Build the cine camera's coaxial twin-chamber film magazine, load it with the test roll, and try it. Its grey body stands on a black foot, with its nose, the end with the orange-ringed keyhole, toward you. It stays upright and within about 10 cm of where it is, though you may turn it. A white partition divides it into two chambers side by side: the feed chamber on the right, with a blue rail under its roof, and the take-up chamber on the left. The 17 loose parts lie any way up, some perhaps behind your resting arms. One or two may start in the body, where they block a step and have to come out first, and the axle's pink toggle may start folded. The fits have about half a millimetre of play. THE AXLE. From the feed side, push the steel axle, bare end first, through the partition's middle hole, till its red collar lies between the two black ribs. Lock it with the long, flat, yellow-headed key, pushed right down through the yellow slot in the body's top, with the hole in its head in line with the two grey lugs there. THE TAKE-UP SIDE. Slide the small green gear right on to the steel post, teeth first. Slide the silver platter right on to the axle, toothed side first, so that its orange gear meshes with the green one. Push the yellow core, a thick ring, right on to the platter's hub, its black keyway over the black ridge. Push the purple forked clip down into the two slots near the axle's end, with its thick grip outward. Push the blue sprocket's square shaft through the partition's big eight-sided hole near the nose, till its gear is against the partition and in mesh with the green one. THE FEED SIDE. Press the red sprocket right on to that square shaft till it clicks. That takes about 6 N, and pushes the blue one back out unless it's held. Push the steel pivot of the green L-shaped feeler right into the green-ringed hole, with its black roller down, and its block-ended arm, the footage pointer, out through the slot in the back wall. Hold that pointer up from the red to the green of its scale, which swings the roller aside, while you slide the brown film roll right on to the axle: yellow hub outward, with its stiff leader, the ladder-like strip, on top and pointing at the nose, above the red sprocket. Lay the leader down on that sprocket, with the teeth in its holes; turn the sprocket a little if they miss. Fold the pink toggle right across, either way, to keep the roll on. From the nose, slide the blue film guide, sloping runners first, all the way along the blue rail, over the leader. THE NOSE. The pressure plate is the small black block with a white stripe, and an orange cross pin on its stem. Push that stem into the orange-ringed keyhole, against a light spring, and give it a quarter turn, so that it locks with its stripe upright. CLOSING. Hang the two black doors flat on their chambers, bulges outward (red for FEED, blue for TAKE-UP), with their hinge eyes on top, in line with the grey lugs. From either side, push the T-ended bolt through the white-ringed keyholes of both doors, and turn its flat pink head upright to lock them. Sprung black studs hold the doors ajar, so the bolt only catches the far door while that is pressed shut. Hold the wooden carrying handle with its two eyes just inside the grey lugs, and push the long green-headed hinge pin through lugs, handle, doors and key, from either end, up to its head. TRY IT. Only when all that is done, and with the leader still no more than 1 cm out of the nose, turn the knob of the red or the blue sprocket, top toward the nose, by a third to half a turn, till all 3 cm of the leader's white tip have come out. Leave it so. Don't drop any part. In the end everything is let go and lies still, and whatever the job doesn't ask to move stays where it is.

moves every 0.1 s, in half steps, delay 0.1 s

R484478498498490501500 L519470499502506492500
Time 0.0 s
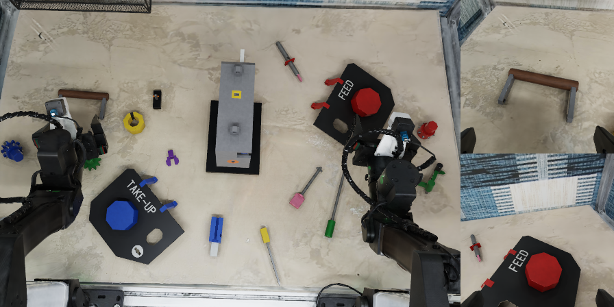C572 R578721334511522597599507487094 L413734338483552584598503518095

R468454496496480501500 L538440498502512484500
R447454490493466502500 L562424494507520475500
R432464490491456502500 L580420495509524465500
R444500491485464500500 L564454492503520472500
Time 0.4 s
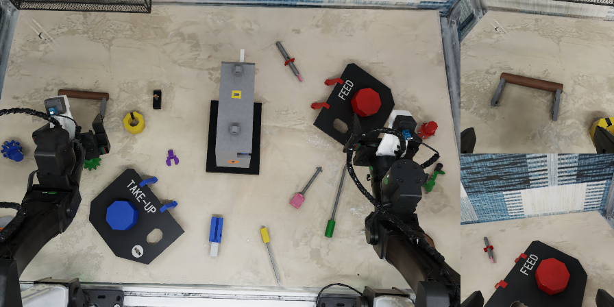C572 R573713333500521598600508499094 L420725337493550587599494511095

R438520483481460501460 L566474485498522468500
R431512478485454502460 L573470482499524465500
R444496483493462502460 L561464487504520470500
R438486477497460503481 L567456483504522468460
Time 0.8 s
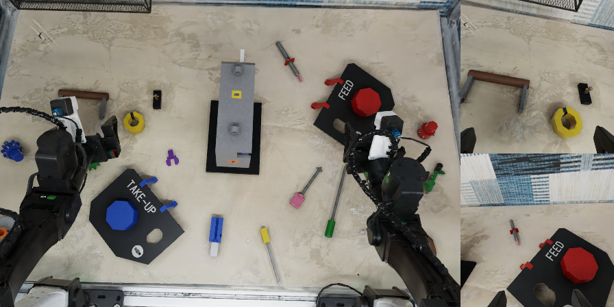C572 R565717330481529594598510517046 L429723334509551585598481501095

R434486470495456505490 L571456475501524465460
R447484475497464503500 L560464479500520471460
R442484468497460505500 L565460472501524467478
R436486462496454507500 L569460467497526464487
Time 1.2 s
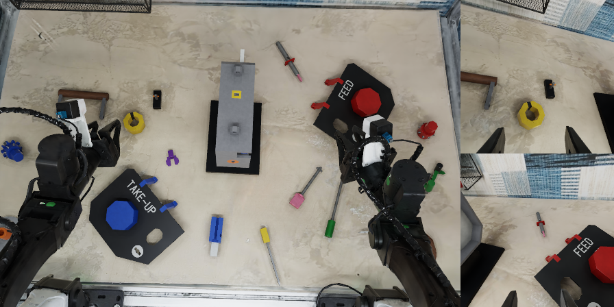C572 R558716326465531588594513532037 L437719330524549584594468492036

R448486470497462505500 L557464472500522471500
R446480461498460508500 L562462463498524470500
R442478453497456510500 L566464455494526467500
R453478460500464508500 L556470461495522472500
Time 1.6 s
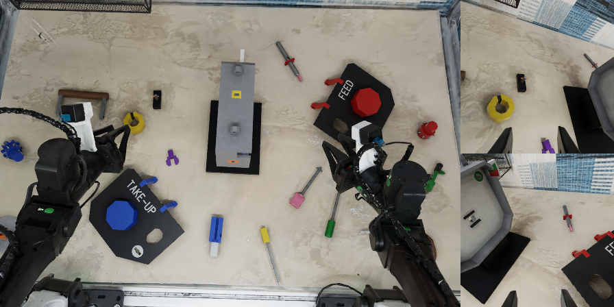C572 R550716320448532579585518549037 L446714325540546579587455482034

R450476454499460510500 L558468455491524471500
R447476444497456512500 L560472446490528468500
R457478453497464510500 L550476453490524475500
R458476449499462510500 L549472449491524473500
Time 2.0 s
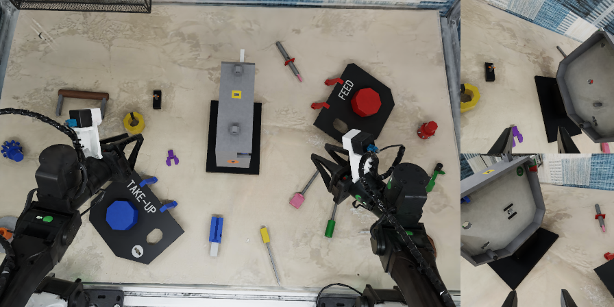C572 R543714313433530568574523563037 L454709319555542573578443474034

R460474450499464512500 L544478450488524474500
R460474448499464512500 L545478448488524476500
R471476461500472508500 L534484459493518481500
R482482474500480506500 L531488463492516485500
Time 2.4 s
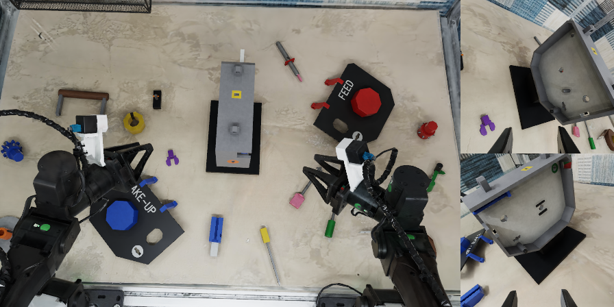C572 R539712308424527559565526571037 L459707314564539566570435470034

R489486487501488504500 L526488465492514485500
R493486494501492502500 L523486467493514488500
R497486497 L520486470495514488500
R497486497 L517488474495512488500
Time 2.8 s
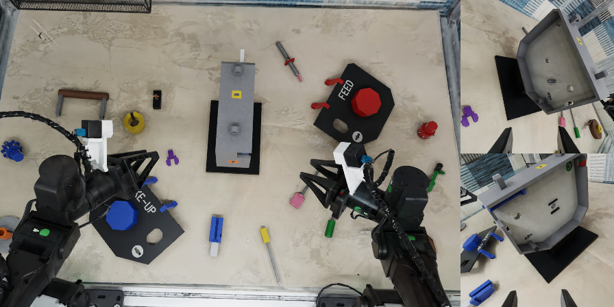C572 R537712305420526555560528575037 L462705309570537560564430469034

R498488499 L517488476494512490500
R498492499 L517488474496512491500
R500496500 L517488474496512491500
L514486479498510491500
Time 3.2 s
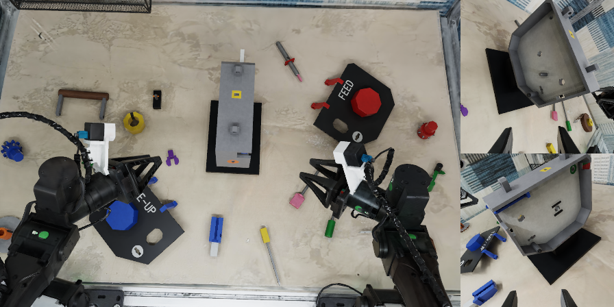C572 R537711305419525553559528576037 L464704307574536557560427468034

L510490484500506494500
L507494488499504496500
L507494489
L504494493
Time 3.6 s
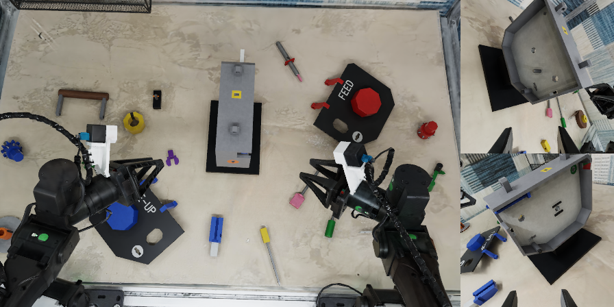C572 R537710305419525553559528576037 L465704305575535555559426468034

L503496495
L503496495
L503498497
L503498497
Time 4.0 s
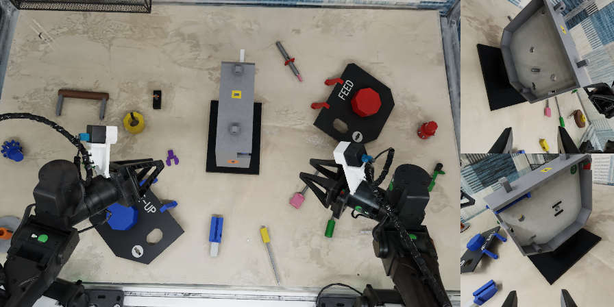C572 R537710305419525553559528576037 L465703305576535555558425468034

hold
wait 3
R504498530497506495500
R507498560495512488500
R510502586492516483500
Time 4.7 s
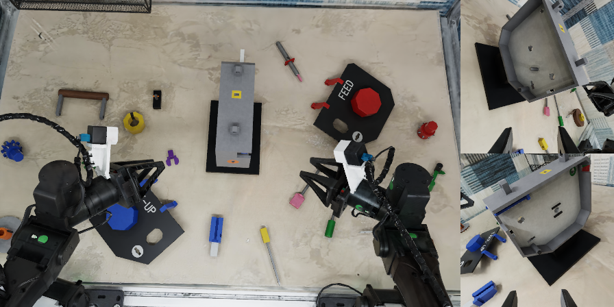C572 R538709309421526555561527575037 L465703305576535554557425467034

R513516592489518480500
R514530589485518479500
R514536589485520479500
R509532558488516484500
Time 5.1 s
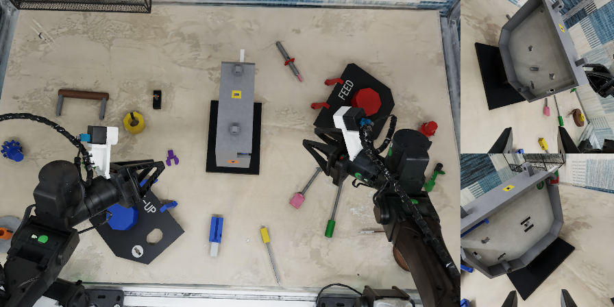C572 R540708324428535560569524568037 L465703305576535554557425467034

R507536558488514482485
R510542563487514480485
R509546581485516477492
R508542556488512482500
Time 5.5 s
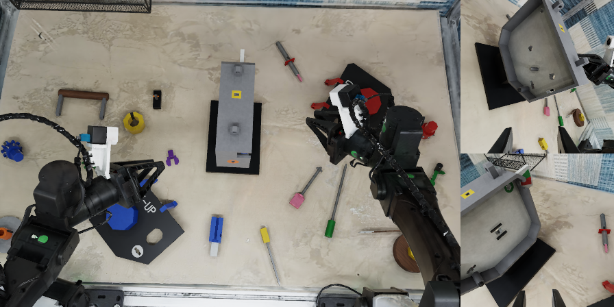C572 R541711336435542563575521563023 L465703305576535554557425467034

R506548553488512482500
R507554558487512480500
R506560576485514477500
R504552553488512482500
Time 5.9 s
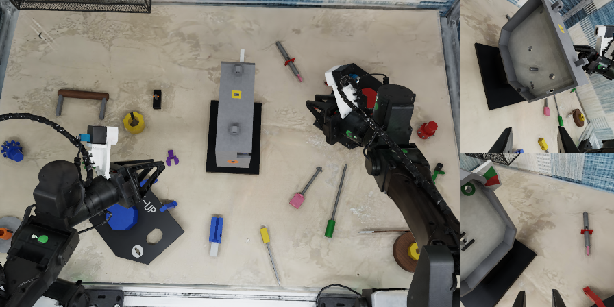C572 R543715346442550565580517558023 L465703305576535554557425467034

R506558547489512480500
R505562551487512478500
R504570569486512476500
R504562547487510480500
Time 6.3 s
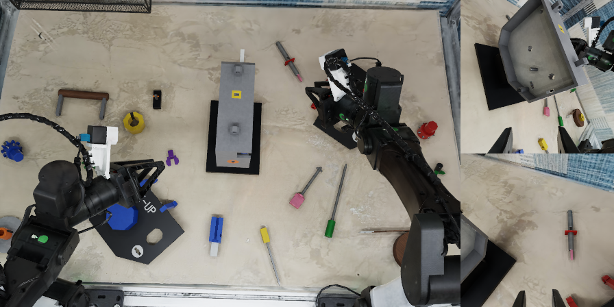C572 R544720356451556566584512553023 L465703305576535554557425467034

R506570541487510480500
R505576543487510478500
R502580554487510478500
R500574539487508480500
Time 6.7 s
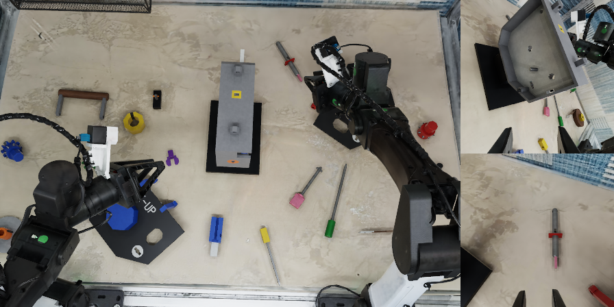C572 R545728365459562566587506549023 L465703305576535554557425467034

R499568527488508484500
R496560522492506485500
R492558523493504488500
R491558518492502490500
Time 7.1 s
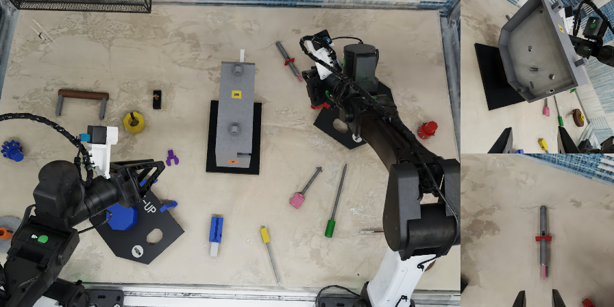C572 R545733370465567566589502546022 L465703305576535554557425467034

R492552514492502492500
R493546511494502492500
R492542508494502492500
R490544506494502492500
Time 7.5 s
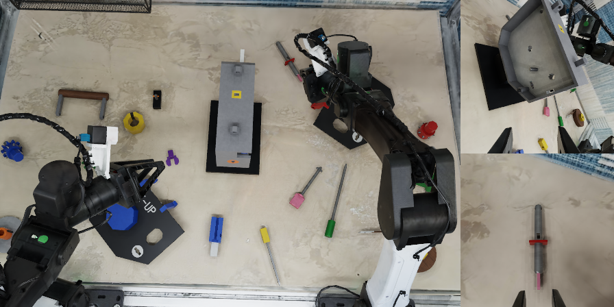C572 R545737373467568566589500545022 L465703305576535554557425467034

R490544508493502494500
R490546506493502494500
R493542502493500494500
R492536498493500496500
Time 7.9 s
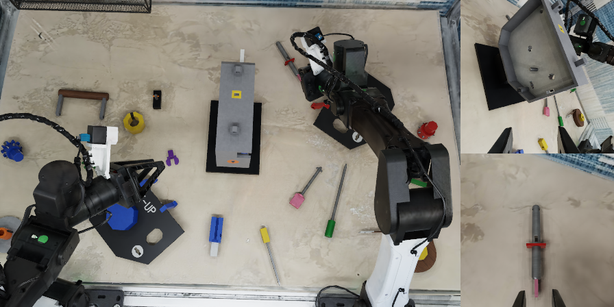C572 R545739374468569565590499544022 L465703305576535554557425467034

R493532496495500497500
R493530496495500497500
R491532494493500496500
R493532494493500496500
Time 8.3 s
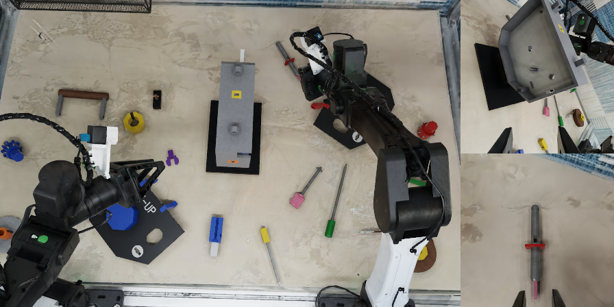C572 R544739375469569565590499544022 L465703305576535554557425467034

R493528494495500497500
R495520495
R499508498
R501504498
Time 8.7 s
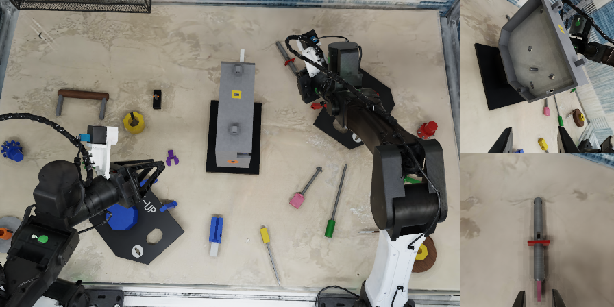C572 R543742374470571564590499544022 L465703305576535554557425467034

hold
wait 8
R499516502
R497530505498498501500
R497526505
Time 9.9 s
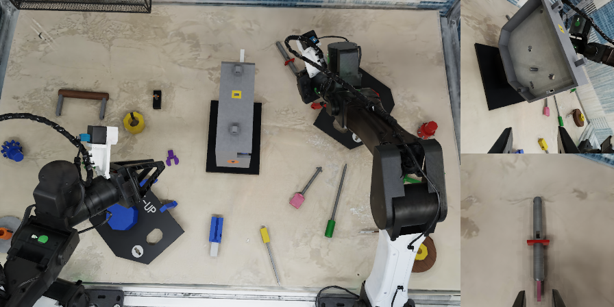C572 R544744374470571563590499544022 L465703305576535554557425467034

R493522512
R490506522
R488498530508498502500
R487494532508500502500
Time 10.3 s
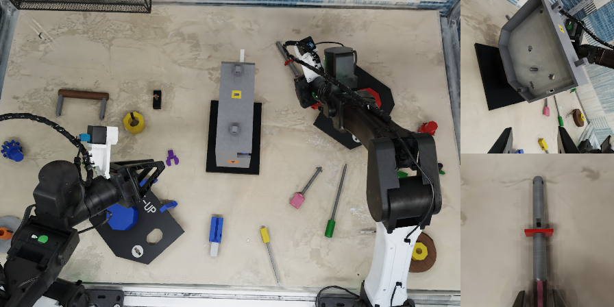C572 R543751374470574561590500544022 L465703305576535554557425467034

R488490528510500503500
R488488528508500502500
R490490528508500502500
R490494528506500502500
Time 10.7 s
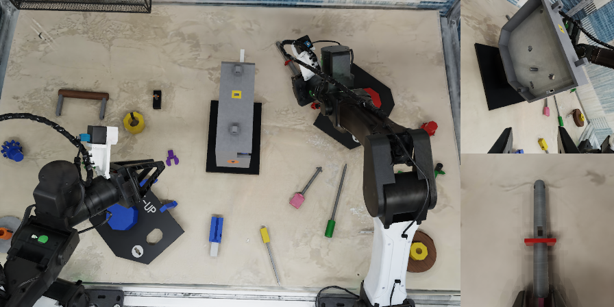C572 R542752377470573561589499545022 L465703305576535554557425467034

R492494521
R494494513
R495494509
R498494508
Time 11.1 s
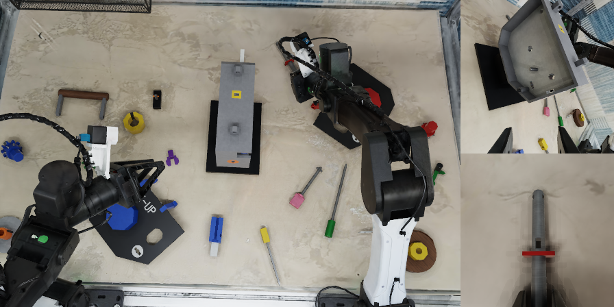C572 R541752378469572562589499545022 L465703305576535554557425467034

R496494507
R496496507
R496494507
R498494508
R500496506
R501496504
R501496502
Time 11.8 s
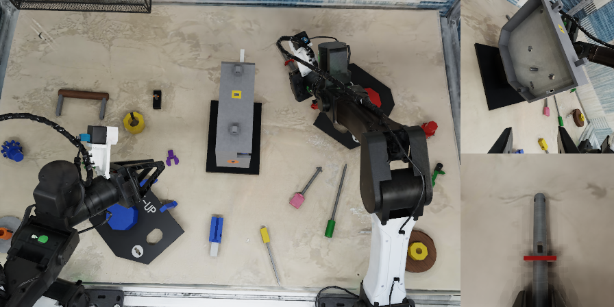C572 R541752379469572562589499545022 L465703305576535554557425467034

R501496502
R501496502
R501496502
R502496501
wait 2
R502498501502502501477
R502498501502500501477
R500498500502500501489
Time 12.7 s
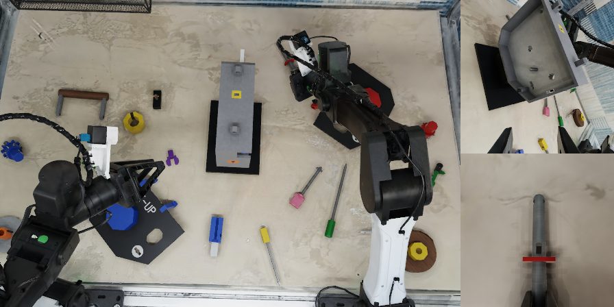C572 R541752379469572563589499545011 L465703305576535554557425467034

R500498500502500501489
R500498500502500501489
R500476500
R500454500
R501432498
R500410500
R499412502
R500420508
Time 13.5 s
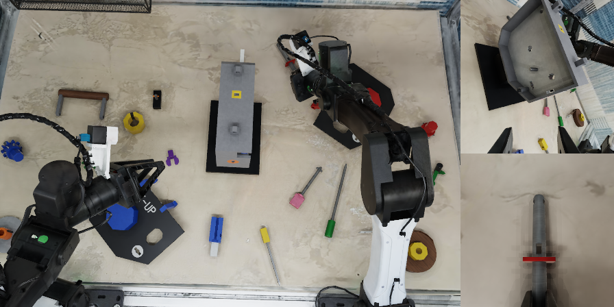C572 R541749378470573561589500545011 L465703305576535554557425467034

R500436508506500502490
R498448506
R500450506
R500450508508500502490
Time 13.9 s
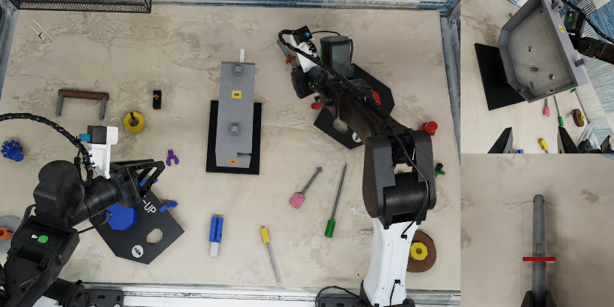C572 R541747378470574560589500545011 L465703305576535554557425467034

R499450510508500502490
R498458508508500502490
R498476506
hold
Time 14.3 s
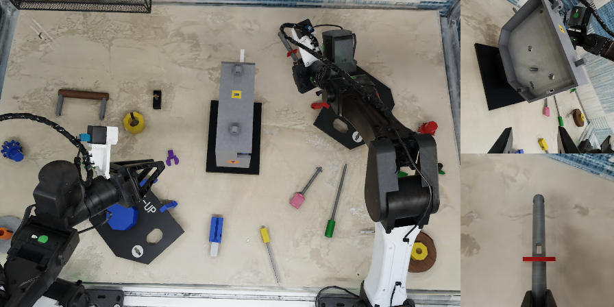C572 R541739380469571564589499545011 L465703305576535554557425467034

R501512498
R499514498
R499512498
R499512498
R501512498
R501512498
R501512498
R499512498
R499512498
R505512483493486494490
R511512468490474489490
R507512452487462486490
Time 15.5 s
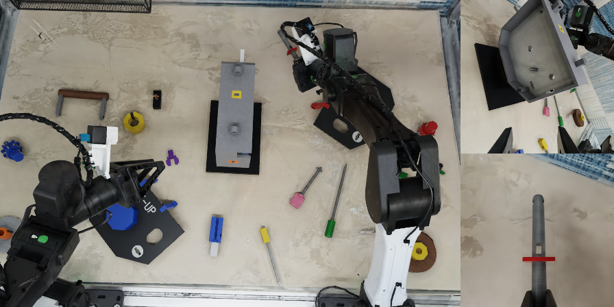C572 R540740378468572561588499548011 L465703305576535554557425467034

R508504446488454484490
R506490439490450485490
R500478438491446487490
R495464434494444492490
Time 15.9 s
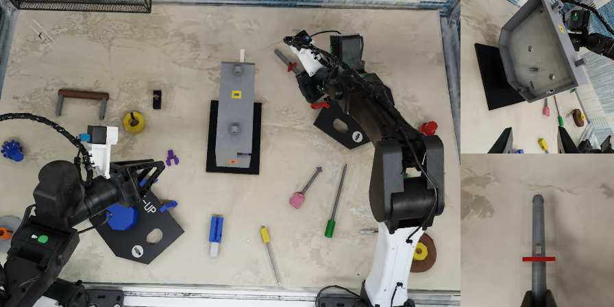C572 R543744370462580547576498565012 L465703305576535554557425467034

R493452432497442495490
R494442428498440499490
R494438424499440502490
R493436419500440506490
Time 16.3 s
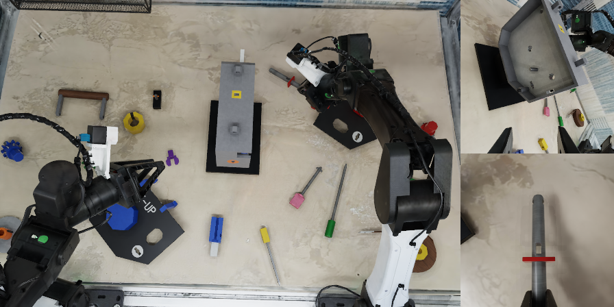C572 R543741362454582534558499582012 L465703305576535554557425467034

R490436413500440508490
R487432410501440513490
R483428409500442516490
R479422407503442521490
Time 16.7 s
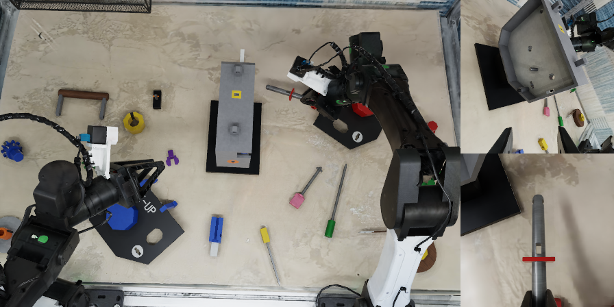C572 R543735353445581520535500594012 L465703305576535554557425467034

R476416405503444526490
R466426418502456523490
R459438435501468519490
R457450451500478516490
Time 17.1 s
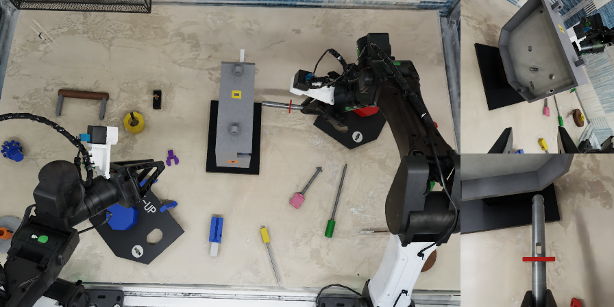C572 R540728344436576510515500599011 L465703305576535554557425467034

R461460461498482514490
R460464464497486512490
R464464465497488512490
R467464468497490510490
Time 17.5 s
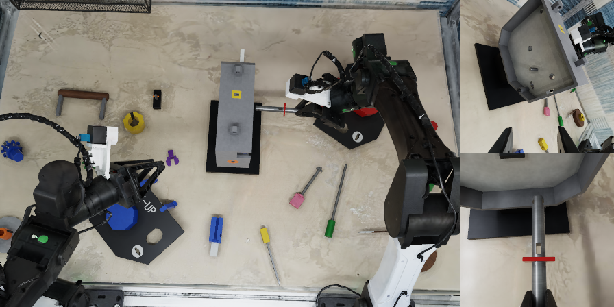C572 R536727343434574507510499600012 L465703305576535554557425467034

R469462469497490510490
R469464469497490510490
R475466470495492509490
R481468472495492509490
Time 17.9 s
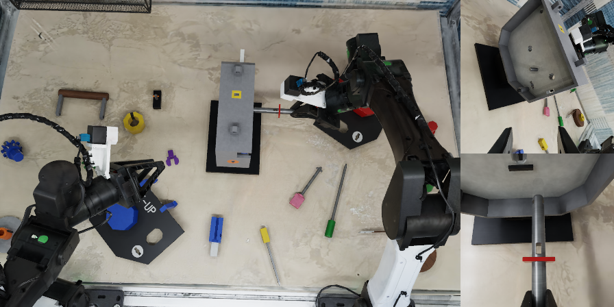C572 R534726342433574506507499600012 L465703305576535554557425467034

R484468473495494509490
R486468476495494509490
R486468476495494509490
R488468476496494507490
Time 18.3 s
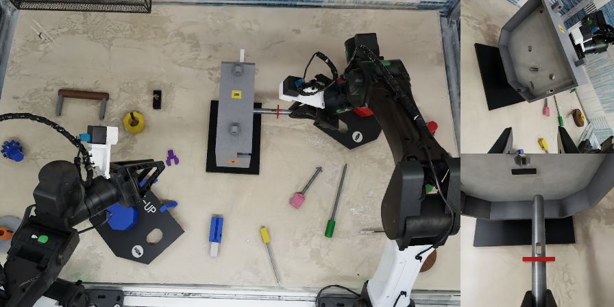C572 R533726341432573505507500600012 L465703305576535554557425467034

R489472478498496508490
R492480483498496506490
R495492488
R498504493
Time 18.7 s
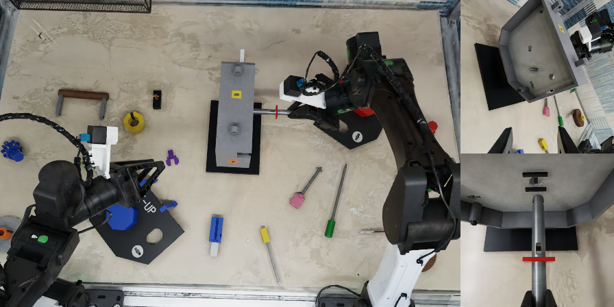C572 R532721339429571504505499600012 L465703305576535554557425467034

R501508498
R500508500
R500508500
R501508502
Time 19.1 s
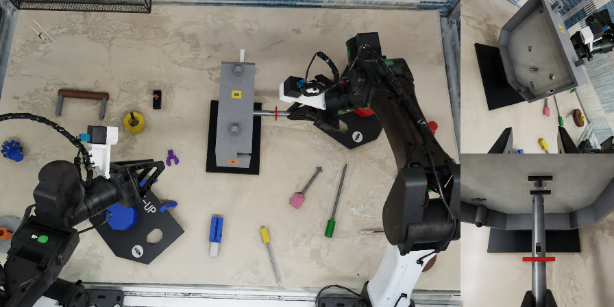C572 R532721338429571503504500600012 L465703305576535554557425467034

R500508500
R502508501
R501508502
R501508502
R502508501
R498506501500502492490
R493504502502502486490
R489504503503502480490
R490500506505504474490
R499496510506506479490
R508490515506508485490
